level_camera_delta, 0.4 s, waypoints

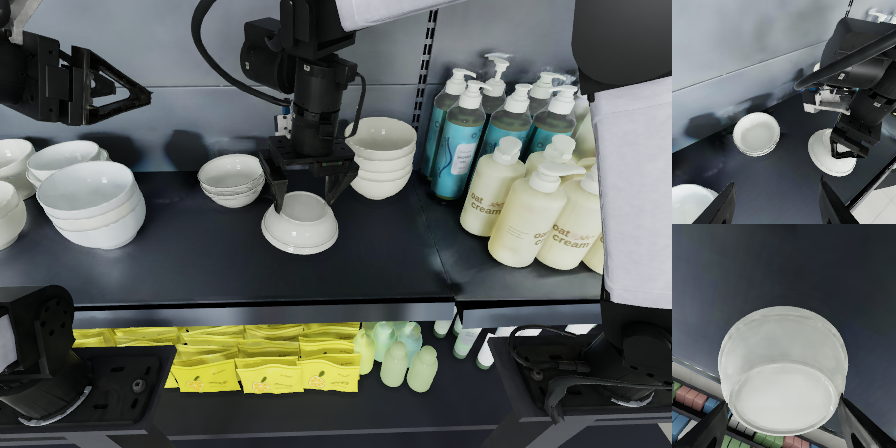R -45 299 395, -16 99 -3, 89 15 44, 76. L -227 128 359, 48 46 75, 85 -1 -53, 57. Camera 393, 0 66 75, 100 0 0

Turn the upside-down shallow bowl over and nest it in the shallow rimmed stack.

R508476489481515541459 L544515495508527486499
